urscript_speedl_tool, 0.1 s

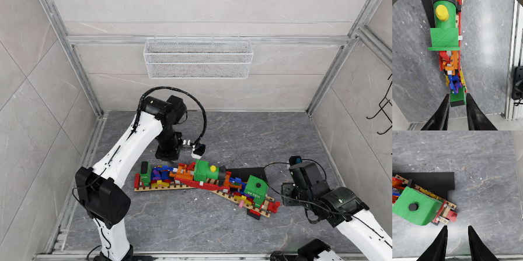R 324 709 327, 4 83 56, 100 -7 3, 33. L -70 655 415, 14 99 0, -19 2 -98, 27. Camera 888, 1 77 64, 100 -1 0

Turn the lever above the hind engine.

speedl(in_tool([0.048, 0.010, -0.047, 0.30, -0.15, -0.38]), a=5) # right
rq_move(164) # right
speedl(in_tool([0.000, 0.000, 0.000, 0.00, 0.00, 0.00]), a=5) # left
rq_move(181) # left
